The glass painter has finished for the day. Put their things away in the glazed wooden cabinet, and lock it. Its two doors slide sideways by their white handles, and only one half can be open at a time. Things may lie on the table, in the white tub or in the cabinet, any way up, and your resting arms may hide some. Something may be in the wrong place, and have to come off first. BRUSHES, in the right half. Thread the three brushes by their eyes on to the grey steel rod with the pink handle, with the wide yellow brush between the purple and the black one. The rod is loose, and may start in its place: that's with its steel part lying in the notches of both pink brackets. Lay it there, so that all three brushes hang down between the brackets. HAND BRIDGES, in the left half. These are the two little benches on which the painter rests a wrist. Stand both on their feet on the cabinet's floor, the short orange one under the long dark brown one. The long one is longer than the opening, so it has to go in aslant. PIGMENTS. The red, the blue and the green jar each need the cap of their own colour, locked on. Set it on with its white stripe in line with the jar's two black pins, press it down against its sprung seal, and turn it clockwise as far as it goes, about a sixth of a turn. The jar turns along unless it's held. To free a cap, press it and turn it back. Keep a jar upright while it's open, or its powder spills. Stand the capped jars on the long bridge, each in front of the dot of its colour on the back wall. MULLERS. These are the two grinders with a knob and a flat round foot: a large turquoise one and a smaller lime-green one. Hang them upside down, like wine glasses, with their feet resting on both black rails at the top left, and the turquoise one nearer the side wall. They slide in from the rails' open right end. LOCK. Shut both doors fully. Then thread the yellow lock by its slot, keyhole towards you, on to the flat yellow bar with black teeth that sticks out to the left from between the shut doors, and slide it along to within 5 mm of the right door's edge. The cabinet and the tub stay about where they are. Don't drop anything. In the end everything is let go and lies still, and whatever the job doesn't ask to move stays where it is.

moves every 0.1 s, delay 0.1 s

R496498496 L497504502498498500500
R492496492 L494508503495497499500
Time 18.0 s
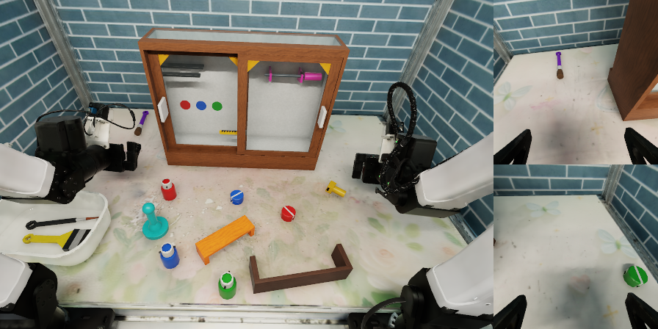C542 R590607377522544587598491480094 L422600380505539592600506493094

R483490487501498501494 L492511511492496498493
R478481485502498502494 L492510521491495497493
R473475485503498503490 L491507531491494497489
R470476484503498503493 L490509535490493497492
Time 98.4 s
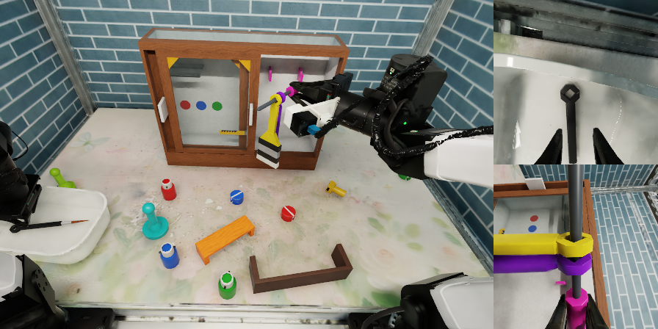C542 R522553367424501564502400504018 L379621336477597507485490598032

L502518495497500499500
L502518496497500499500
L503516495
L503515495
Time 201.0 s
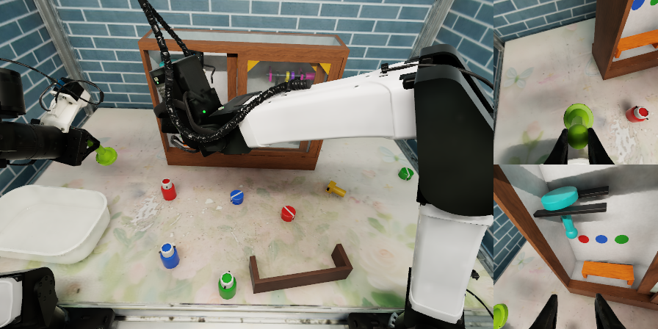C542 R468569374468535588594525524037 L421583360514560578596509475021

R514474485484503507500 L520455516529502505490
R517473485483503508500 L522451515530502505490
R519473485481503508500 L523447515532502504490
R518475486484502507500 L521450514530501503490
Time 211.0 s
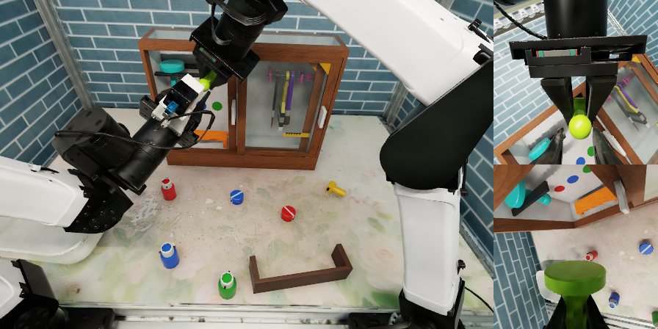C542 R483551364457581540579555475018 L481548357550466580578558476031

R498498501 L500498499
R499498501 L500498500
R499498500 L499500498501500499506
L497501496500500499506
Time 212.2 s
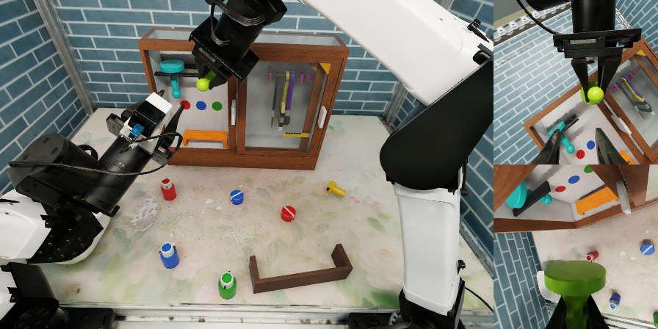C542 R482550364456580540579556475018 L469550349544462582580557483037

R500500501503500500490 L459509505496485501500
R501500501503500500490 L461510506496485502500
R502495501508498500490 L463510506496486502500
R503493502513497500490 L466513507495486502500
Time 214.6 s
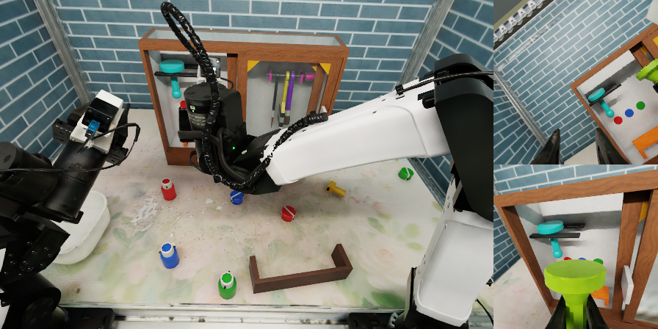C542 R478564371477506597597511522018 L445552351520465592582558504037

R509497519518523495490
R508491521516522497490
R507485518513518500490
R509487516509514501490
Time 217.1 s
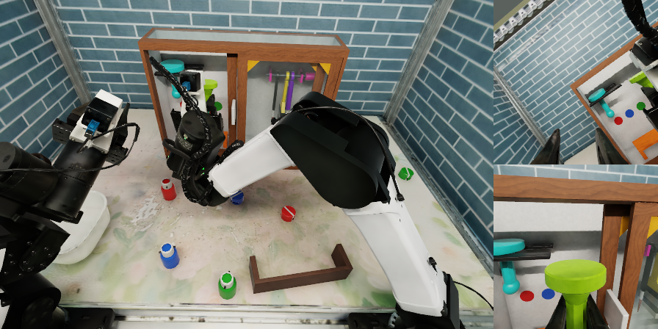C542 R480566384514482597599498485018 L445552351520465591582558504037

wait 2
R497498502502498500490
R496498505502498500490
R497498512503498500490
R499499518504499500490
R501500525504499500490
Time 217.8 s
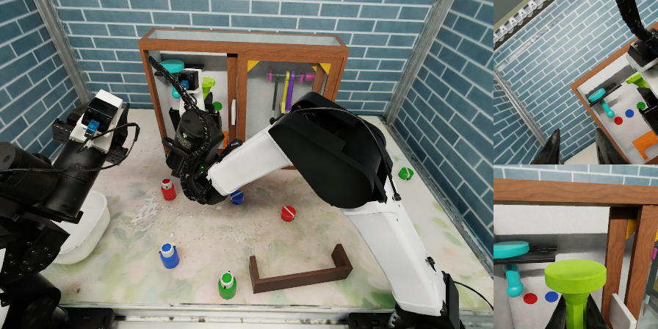C542 R479566386513480597599499487018 L445552351520465591582558504037

R501500528504499500490
R500500529505499500490
R498500530505499499490
R497500529505498499490
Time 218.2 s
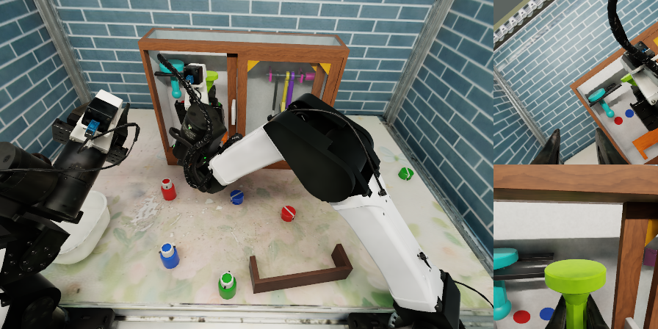C542 R480566395513476596599499486018 L445552351520465591582558504037

R497501525504498499490
R498500519503498499490
R498499515503498500490
R498499512
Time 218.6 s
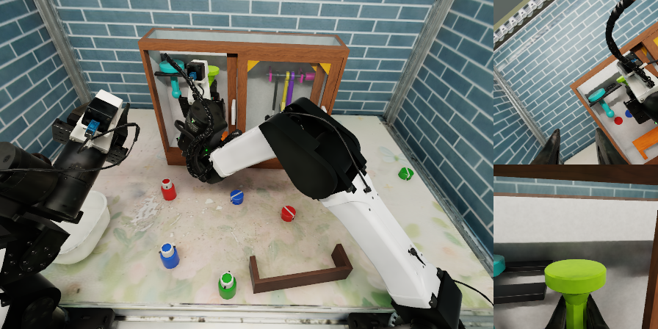C542 R480566403513472595599499486018 L445552351520465591582558504037

R498499511
R499500510502499500490
R500500510
R500501510
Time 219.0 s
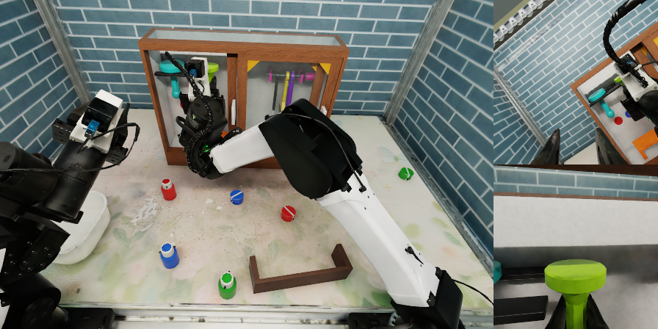C542 R479566406512471595599499487018 L445552351520465591582558504037

R502501506501501502490
R504499503501501503490
R504499500501501503490
R504500500501501503490
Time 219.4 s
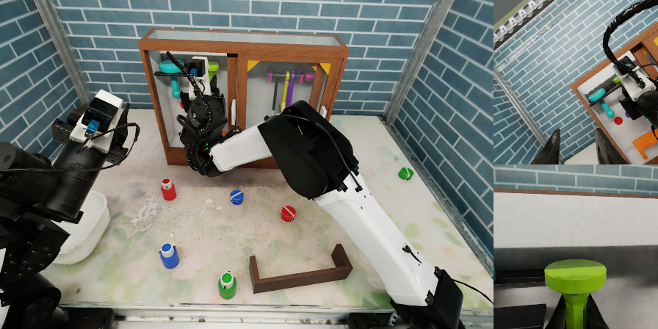C542 R479566408512470595599499487018 L445552351520465591582558504037

R504500500
R504499500
R504499500501501503490
R504499500501501503490
R504499499501501503490
R504499500
R504499500
R503500500
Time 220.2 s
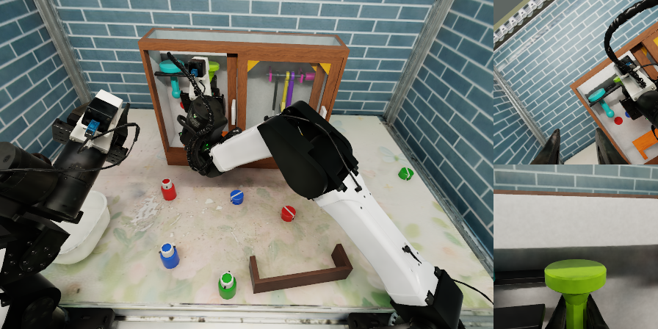C542 R479566408512469594599500487018 L445552351520465591582558504037

R502500500
hold
hold
hold
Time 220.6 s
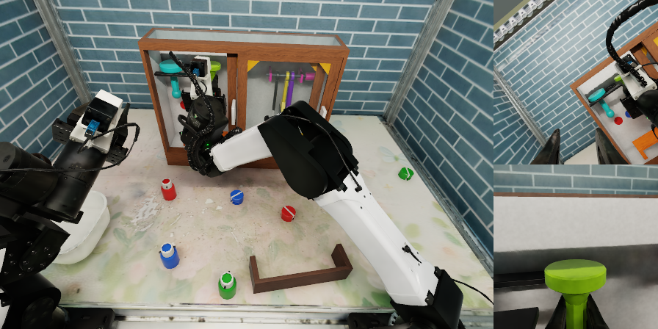C542 R480566408513469594599502486018 L445552351520465591582558504037

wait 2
R497501498
R495501497500499499490
R492501496
R490501496
R488500497
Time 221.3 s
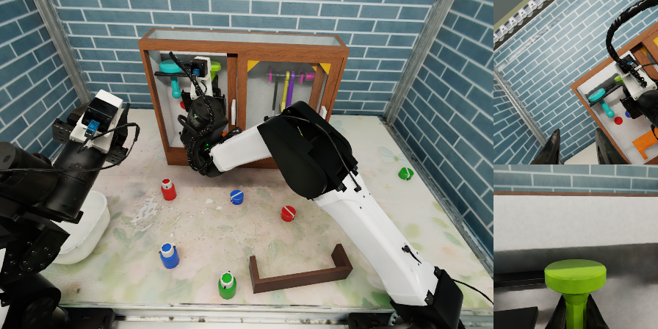C542 R480566409514469594599502486018 L445552351520465591582558504037

R486501496
R484502496
R483503496499500496490
R483504497499500495490
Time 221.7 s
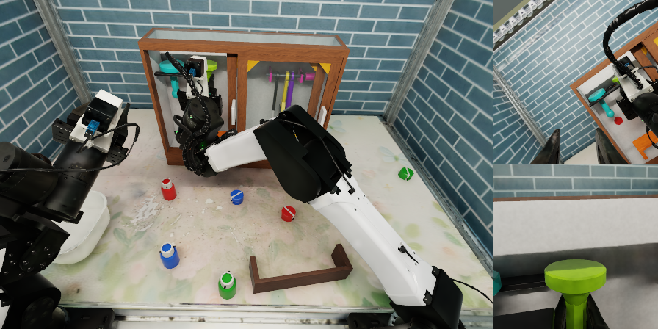C542 R478565408515468594599505486018 L445552351520465591582558504037

R482505498498500495490
R482506498498500495490
R483505498497500495490
R486505498497500494490
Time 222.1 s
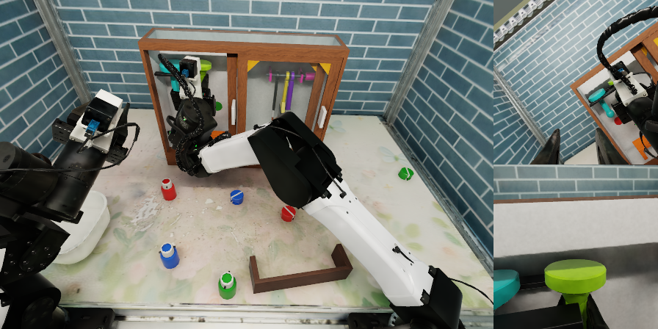C542 R474565408515467593599506486018 L445552351520465591582558504037

R488506498497500494490
R488506498497500494490
R489507499498500495490
R490507499498500494490
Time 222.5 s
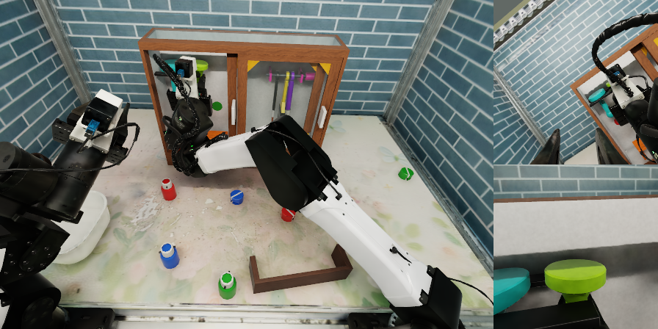C542 R472565408515467593599506486018 L445552351520465591582558504037

R493505500499500495490
R496503500499500496490
R496502500499499496490
R495503501498499495490
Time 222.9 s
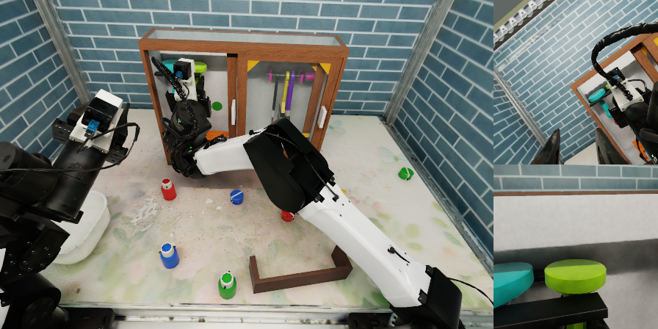C542 R471566409515467593599505486018 L445552351520465591582558504037

R495503500498499495490
R494503500498499495490
R494503500498499495490
R494502500498499496490
R494502500498499496490
R494502500498499495490
R495502500498499495490
R495502500498499496490
R495503500498499496490
R496502500498499496490
R496503500498499496490
R496502500499499497490
R497502500
R499502500
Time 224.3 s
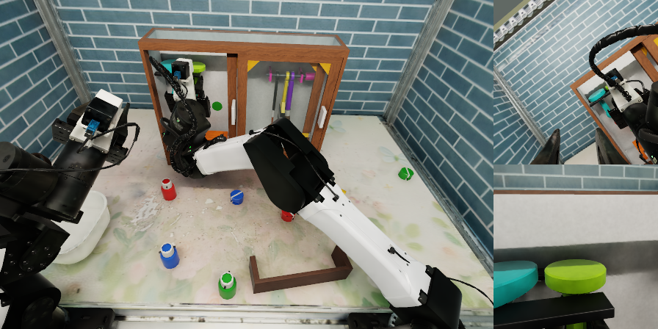C542 R470567409514467594599503486018 L445552351520465591582558504037

R500502501
R501503501
R501502501
R501502501
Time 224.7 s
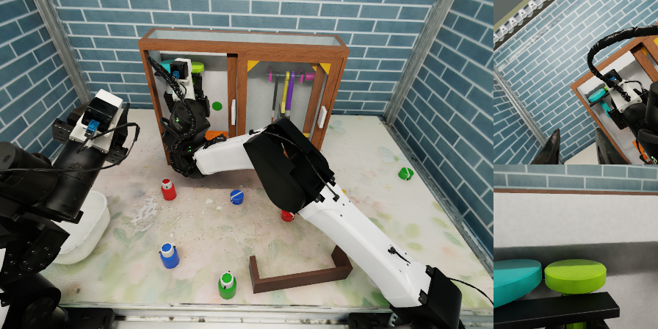C542 R470567409513468594599502487018 L445552351520465591582558504037

R501502501
R501502500
R501502500
R501502500
R501502500
R501502500500501500514
R501502500500501500507
R501502500500501500505
R503497499501501503500
R503495498502501504500
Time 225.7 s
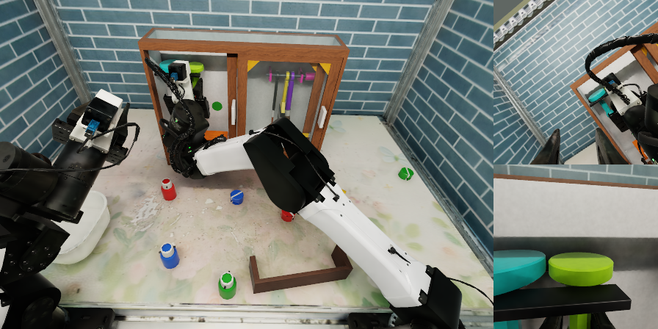C542 R469568409512470595599498487024 L445552351520465591582558504037

R503495498502501504500
R504495499502501504500
R503495499502501504506
R503496499502500503506
R502496499
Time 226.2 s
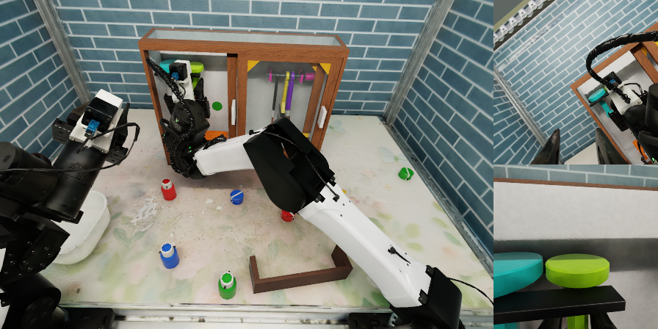C542 R470568409513469594599499486028 L445552351520465591582558504037

R501498500
hold
hold
hold
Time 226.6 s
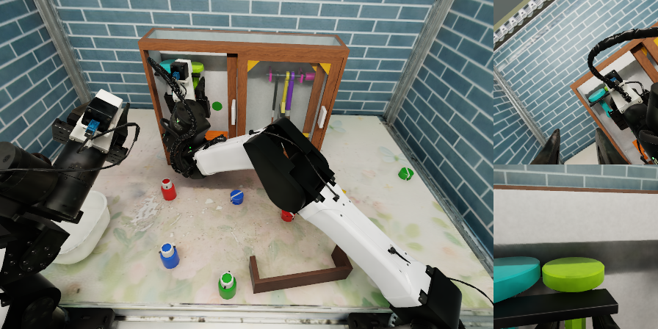C542 R470567409513468594599501486029 L445552351520465591582558504037

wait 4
R500496497
R500492494501500501500
R500495488500500501500
R500498482499500501500
R497504473493500501500
R497502467489500502500
R499492465486501505500
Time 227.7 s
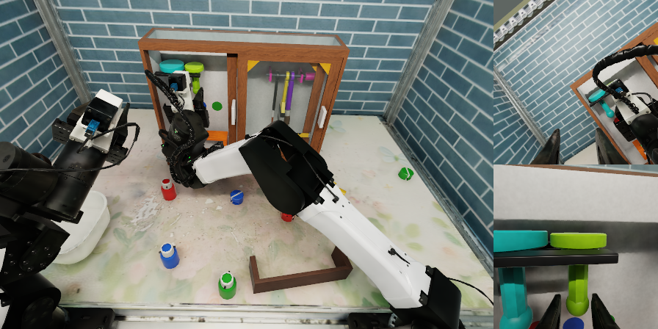C542 R469574404512473595599497487029 L445552351520465591582558504037

R502485467484502507500
R507487470483502507500
R510495472481502505500
R518505470482501502500
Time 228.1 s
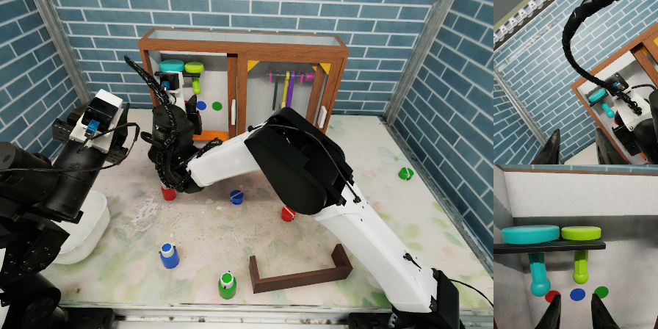C542 R467572394511487599599501489029 L445552351520465591582558504037

R524511467482500500500
R533510465484499499500 L503501498499501500500
R538505466487498500500 L505502497
R540499468489497501500 L506503496498502500500
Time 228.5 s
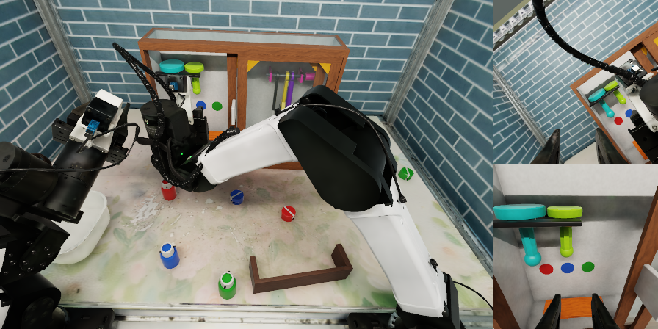C542 R472576384509504599600498491029 L446552351520465591582558504037

R541497471489496501500 L511506494496504500500
R541497473489495501500 L513508493494505500500
R542499473488494500500 L516511492492505501500
R533501480491495500500 L512511496493503501500
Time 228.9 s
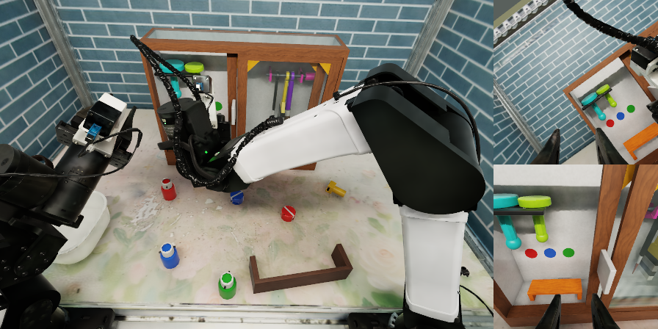C542 R484575376505515599600498496029 L450552348526466590582558498037

R534503481490495499500 L516514495491504501500
R538506482490495498500 L520517494489506500500
R547508480488495497500 L526517491488508500500
R539503484491496499500 L517513494490505499500
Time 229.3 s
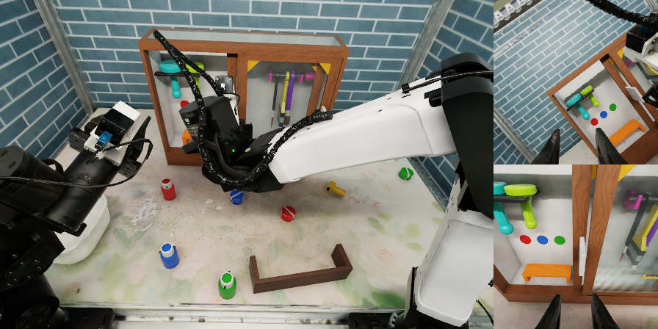C542 R494575370498524597600498502029 L457555345534473590580559487037

R538502485490496499500 L518516494489505500500
R540506484489494498500 L521518493488506500500
R547510481487494497500 L528519490487509500500
R539508483490495497500 L520515494489506499500
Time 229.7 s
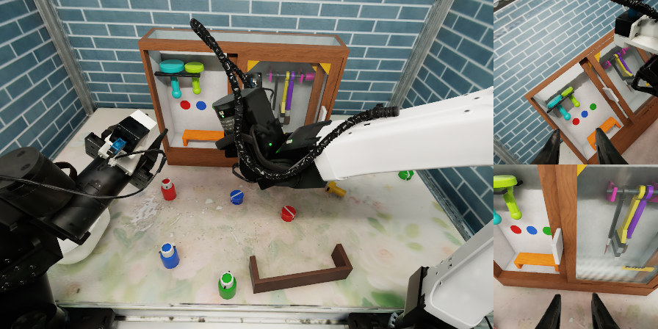C542 R505574366493533594600500507029 L465558341543481588577558474037

R536507483490495498500 L520516494488505500500
R538512483489494496500 L523520493487506500500
R547514481488494495500 L529521489486509501500
R538511483491495496500 L521517493488506500500
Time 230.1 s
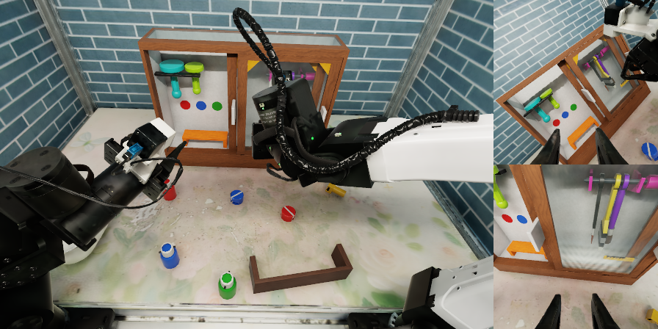C542 R516573362489541591599501511029 L473562338552491585573556461037

R536510482493495496500 L520518492488505500500
R537514482493495495500 L523516490488506500500
R545516481492495494500 L529520487486508501500
R536511484494496495500 L521516491489506501500
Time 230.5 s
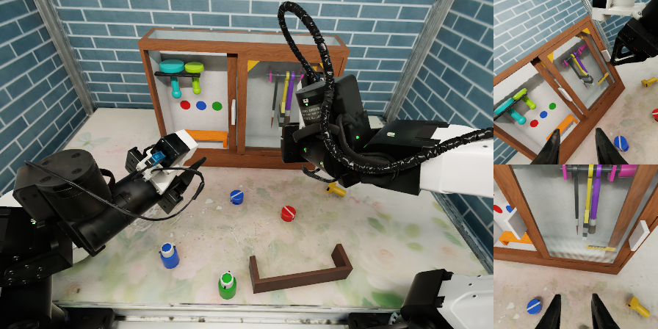C542 R528574358486546588599503514029 L482568335560502580568552448037

R534510484496496495500 L520517490488506501500
R535514483496496495500 L523519487488507501500
R544516481496497495500 L530522483486509501500
R533512484497496496500 L523518486489507501500
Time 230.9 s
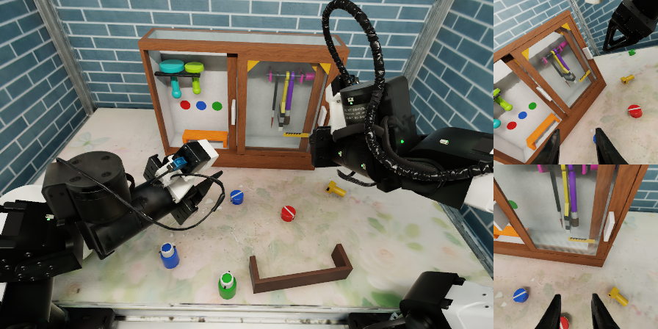C542 R540574354486548587599503514029 L489573331566511575562548438037

R527511485497495496500 L523519485487507501500
R525514486497495495500 L526519483486508502500
R528516485496496495500 L529521481485509503500
R522512486498496496500 L530526479484510504500
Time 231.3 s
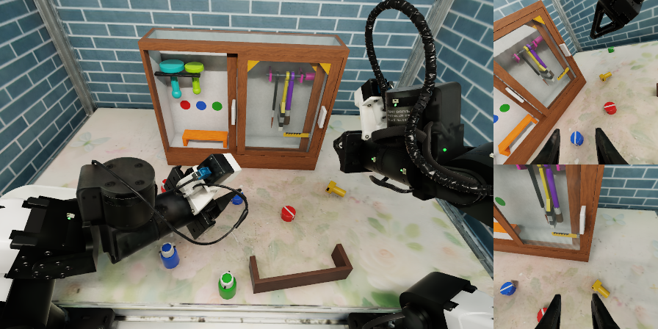C542 R551573351487548586599503514029 L498578326571522567555542428037

R514511488498495496500 L529529477483510505500
R508513491497495496500 L527527478484509505500
R504514493497496497500 L526528476483509506500
R501513494497497497500 L526528475483509506500
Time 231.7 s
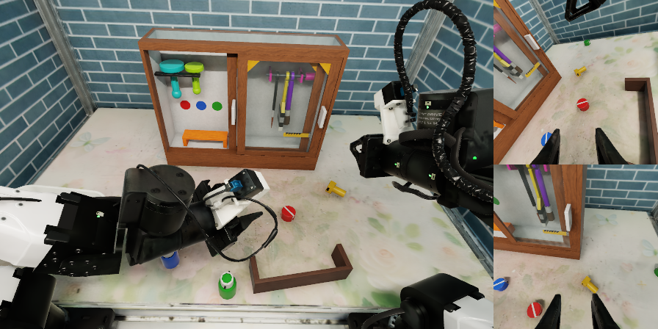C542 R557573349486548587599502515029 L507586320576535555544534417037

R500511495498497498500 L522527477484508506500
R501509496499498498500 L521531476483509508495
R501508496 L521532475483509509495
R501508497 L518528477485508508500
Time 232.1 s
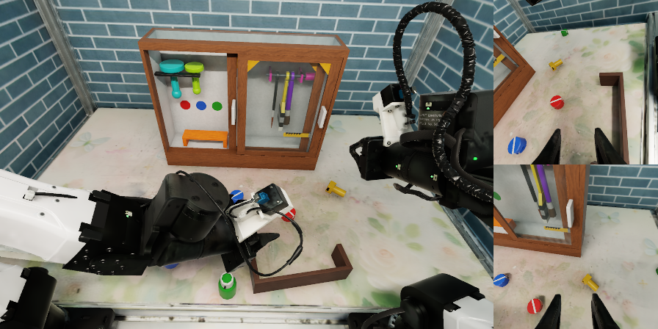C542 R557574348485549586599502517029 L515593314578547541534523409034

R501507498 L514529477485508509500
R501503499 L510527480486507509500
L510525482487506509500
L507522485489505508500
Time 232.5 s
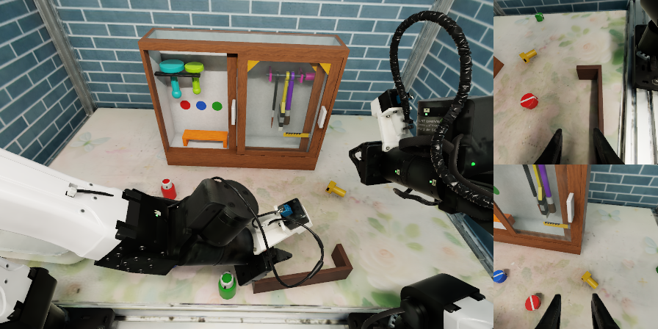C542 R557576347485550585598500518029 L521601308577558528525513404033

L504520487491504508500
L502518489492503507500
L501516490493502507500
L500516491494502506500
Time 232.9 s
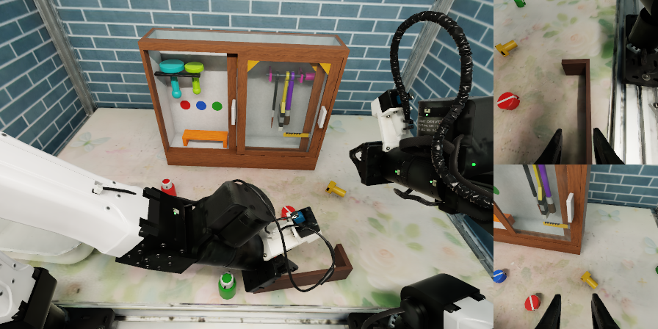C542 R557576347485550585598500518029 L524605305574564520520507402033

L500515492494502506500
L500516493494502506500
L500515494494502506500
L499512496495501505500
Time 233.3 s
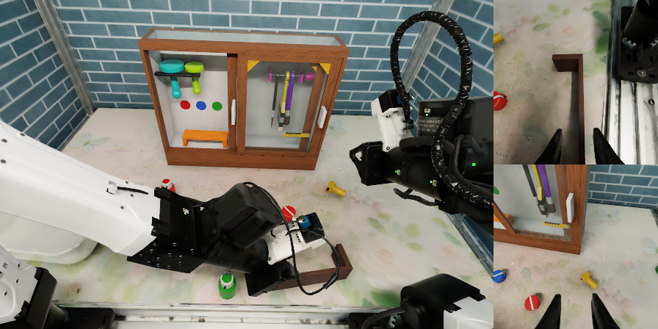C542 R557576347485550585598500518029 L525608303572568515517503402033

L497510497497501504500
L496508498498500504500
L496507499498499503500
L496507499499499503500
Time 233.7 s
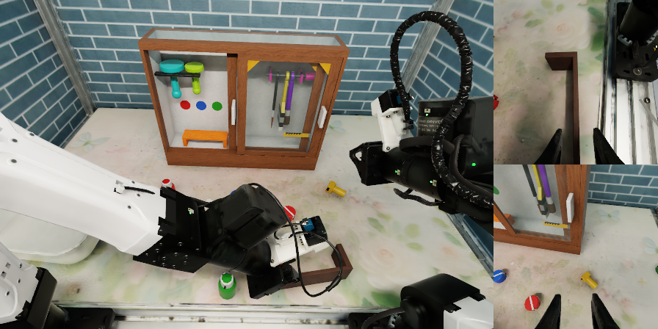C542 R557576347485550585598500518029 L525609302571569512515501401033

L496507499499499503500
L496507500499499503500
L497505501
L498503501
